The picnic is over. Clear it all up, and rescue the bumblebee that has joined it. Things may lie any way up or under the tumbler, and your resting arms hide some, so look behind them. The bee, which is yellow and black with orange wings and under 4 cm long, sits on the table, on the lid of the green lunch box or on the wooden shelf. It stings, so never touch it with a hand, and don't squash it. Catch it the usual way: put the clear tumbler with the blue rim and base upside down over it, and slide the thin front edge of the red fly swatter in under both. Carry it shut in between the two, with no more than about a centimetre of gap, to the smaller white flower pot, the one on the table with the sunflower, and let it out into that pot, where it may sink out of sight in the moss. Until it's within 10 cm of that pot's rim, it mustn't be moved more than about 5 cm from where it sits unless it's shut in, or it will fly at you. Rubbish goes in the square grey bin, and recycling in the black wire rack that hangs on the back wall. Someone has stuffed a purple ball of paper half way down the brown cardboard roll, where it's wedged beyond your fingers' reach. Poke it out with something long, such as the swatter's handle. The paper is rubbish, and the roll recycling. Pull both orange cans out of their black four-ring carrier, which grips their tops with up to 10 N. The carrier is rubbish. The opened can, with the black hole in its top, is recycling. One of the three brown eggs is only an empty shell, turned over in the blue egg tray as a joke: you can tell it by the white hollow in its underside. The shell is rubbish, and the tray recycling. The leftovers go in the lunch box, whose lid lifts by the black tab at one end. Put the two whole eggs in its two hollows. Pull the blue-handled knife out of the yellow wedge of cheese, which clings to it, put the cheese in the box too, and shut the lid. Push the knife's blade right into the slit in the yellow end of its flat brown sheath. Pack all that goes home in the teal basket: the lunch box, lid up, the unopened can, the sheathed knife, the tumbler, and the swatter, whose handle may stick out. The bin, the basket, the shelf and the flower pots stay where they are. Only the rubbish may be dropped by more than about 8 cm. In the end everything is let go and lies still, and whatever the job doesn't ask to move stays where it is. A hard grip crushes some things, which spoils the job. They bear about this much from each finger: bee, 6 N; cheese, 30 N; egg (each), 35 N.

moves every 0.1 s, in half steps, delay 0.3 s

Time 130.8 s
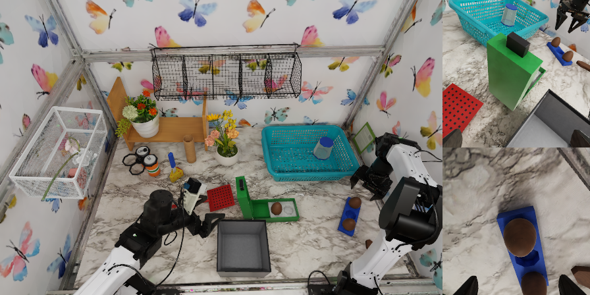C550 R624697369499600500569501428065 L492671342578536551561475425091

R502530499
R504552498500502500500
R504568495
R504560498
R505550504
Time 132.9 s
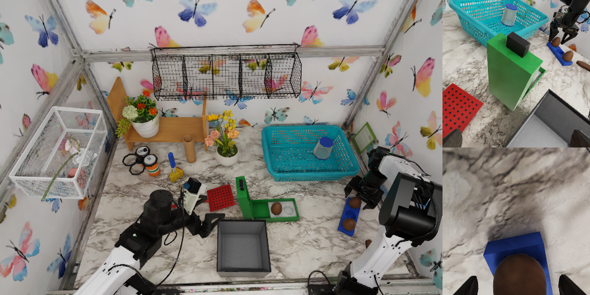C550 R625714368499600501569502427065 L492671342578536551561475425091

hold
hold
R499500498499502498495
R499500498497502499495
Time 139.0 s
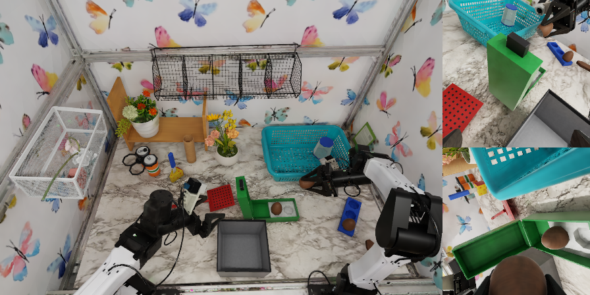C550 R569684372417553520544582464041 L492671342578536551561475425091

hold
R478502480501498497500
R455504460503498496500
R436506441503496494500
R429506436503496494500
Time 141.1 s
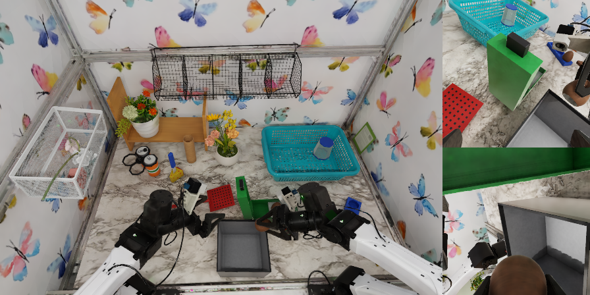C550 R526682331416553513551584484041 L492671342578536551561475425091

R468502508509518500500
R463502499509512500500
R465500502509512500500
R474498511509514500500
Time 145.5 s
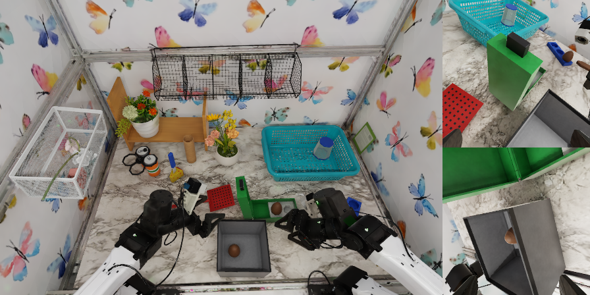C550 R547685330438574526565567466066 L492671342578536551561475425091

R564506494485498481500
R580502506485504479500
R559498501487500484500
R562504497486500482500
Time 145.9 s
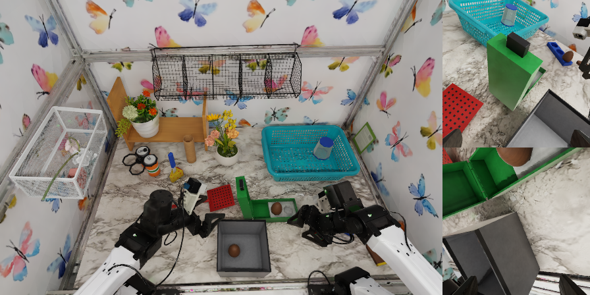C550 R558688333448582524570557457066 L492671342578536551561475425091

R570506500485502481500
R585504508485506476500
R563500504488502481500
R562502502485500481500
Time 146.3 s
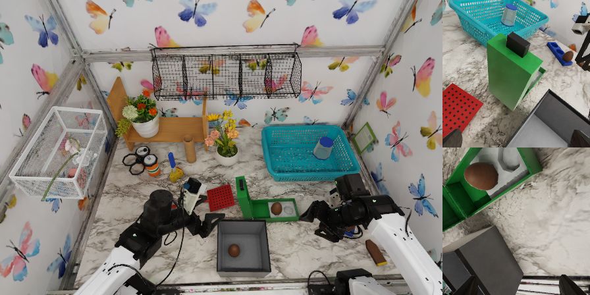C550 R567690336456587520572548450066 L492671342578536551561475425091

R569502503485504479500
R586504510483508475500
R567502504485506481500
R566500502485504481500
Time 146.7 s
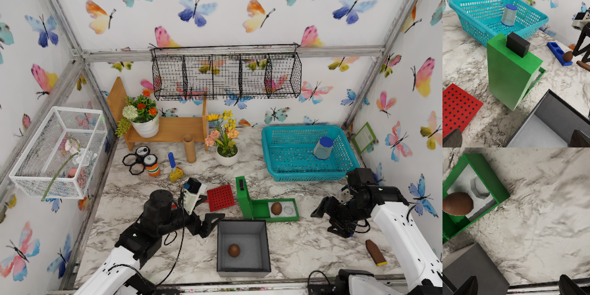C550 R579691339466592518573538443066 L492671342578536551561475425091

R572502504485506479500
R583502509482510478500
R567502504484508481500
R560500503486506482500
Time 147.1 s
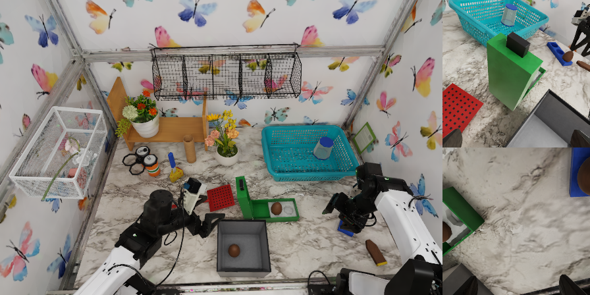C550 R590693343477596514573526437066 L492671342578536551561475425091

R553498502487504484500
R554496504488506486500
R549496504489506488500
R541496501490504489500
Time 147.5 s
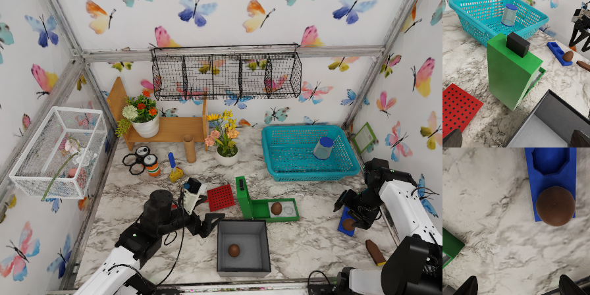C550 R600695345487599508571515431066 L492671342578536551561475425091

R533494499491502491500
R528494497492502493500
R525492496493502495500
R521492496494502497500
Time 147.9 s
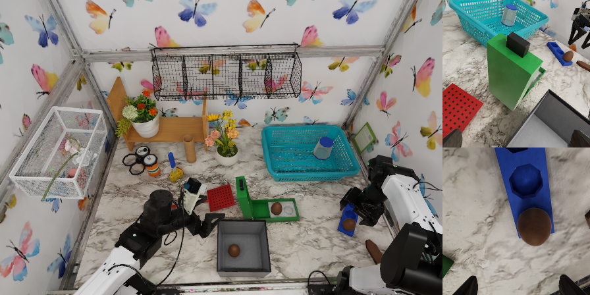C550 R607697347494600505569508428066 L492671342578536551561475425091

R515498494494502497500
R509504491492500497500
R506504490492500497500
R504502487491500500500
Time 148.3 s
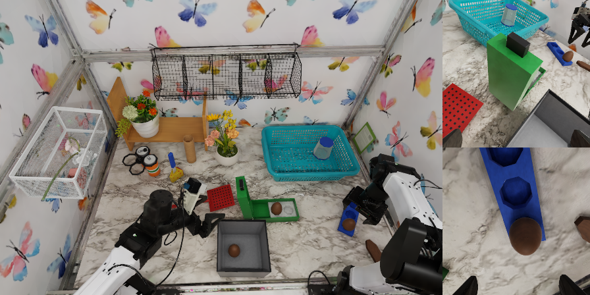C550 R610697348497600504568505427066 L492671342578536551561475425091

R503502485491500500500
R501500484492500502500
R501500484492500502500
R498500483492500502500
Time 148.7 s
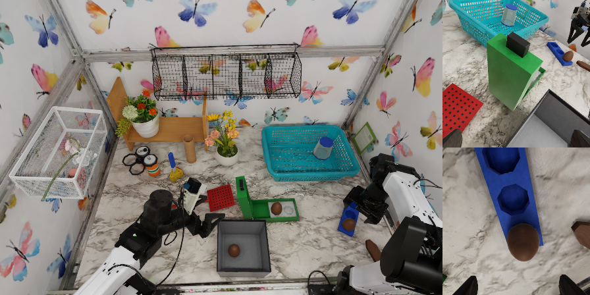C550 R612697348499600504568503427066 L492671342578536551561475425091

R498500483492500502500
R497500486493500504500
R497500490
R500498496
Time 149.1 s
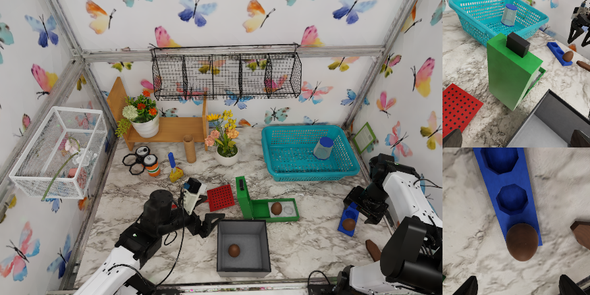C550 R612697348500600503568503427066 L492671342578536551561475425091

hold
R501496502
R500496504
R501496506
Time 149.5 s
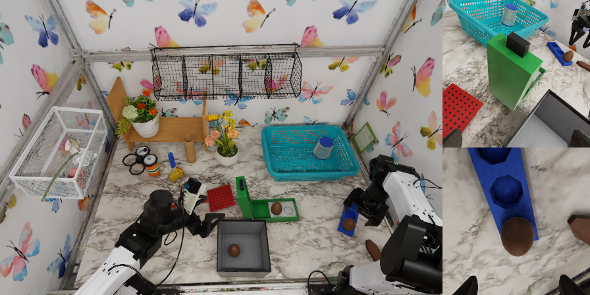C550 R611698346498600499568501427066 L492671342578536551561475425091

R501496506
R500498504
hold
hold
hold
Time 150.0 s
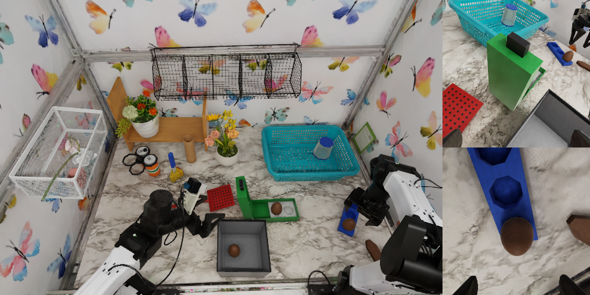C550 R612697346499600500568501427066 L492671342578536551561475425091

R499528498
R500550496
R498568492498502501500
R499554494
R502546504
R503540505
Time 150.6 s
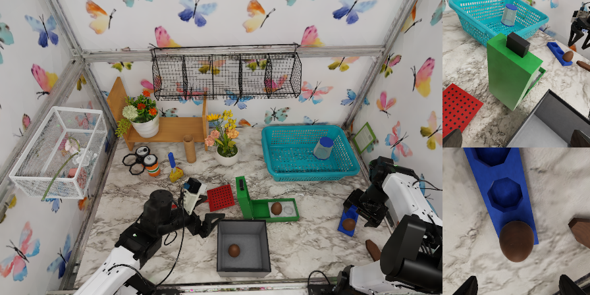C550 R611702345498600499568501427066 L492671342578536551561475425091

R500542500
R499536498
R498530501
R498528501
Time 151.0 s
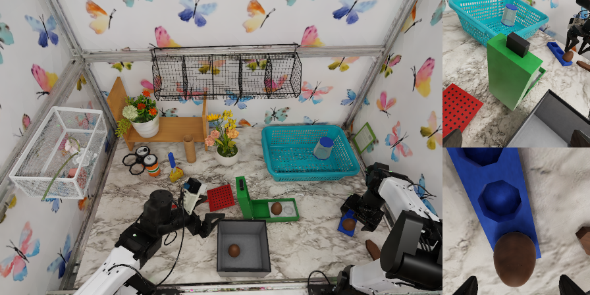C550 R612707346498600500568501426066 L492671342578536551561475425091

R497530499
R496530497500500500500
R496530500
R496524497
